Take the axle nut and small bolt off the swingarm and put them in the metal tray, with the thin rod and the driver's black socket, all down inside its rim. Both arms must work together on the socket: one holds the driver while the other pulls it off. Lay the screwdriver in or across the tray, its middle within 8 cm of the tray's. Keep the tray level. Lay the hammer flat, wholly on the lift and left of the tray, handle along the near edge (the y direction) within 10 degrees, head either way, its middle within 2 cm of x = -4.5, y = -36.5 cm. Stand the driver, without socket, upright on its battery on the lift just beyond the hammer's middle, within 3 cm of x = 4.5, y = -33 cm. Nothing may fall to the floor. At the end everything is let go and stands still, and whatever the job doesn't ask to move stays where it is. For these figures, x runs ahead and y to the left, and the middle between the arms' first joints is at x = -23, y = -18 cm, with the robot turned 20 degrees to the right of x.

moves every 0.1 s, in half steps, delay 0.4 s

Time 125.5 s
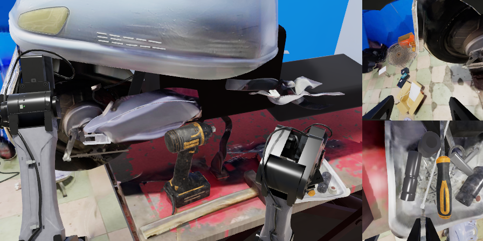C534 R590710467516589543596476515008 L412622430446552566583546531079

R478524495495496514493
R476526492493496514493
R480522493495496512493
R484514493495498508493
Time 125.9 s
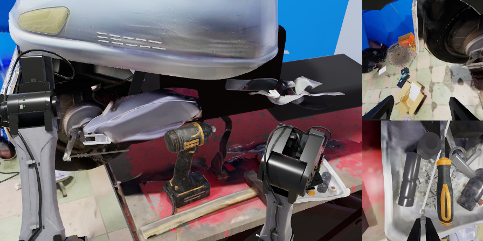C534 R590712468516588544596475515008 L412622430446552566583546531079

R488508493498498506493
R494504496
R496504494
R496504494
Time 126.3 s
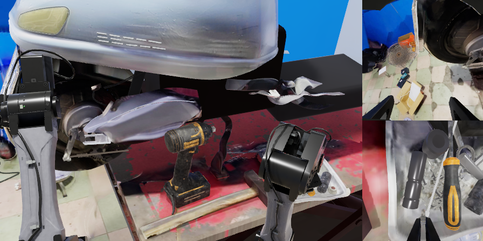C534 R589714468512589543596479517008 L412622430446552566583546531079

R498504494
R498504494
R498504494
R498504494
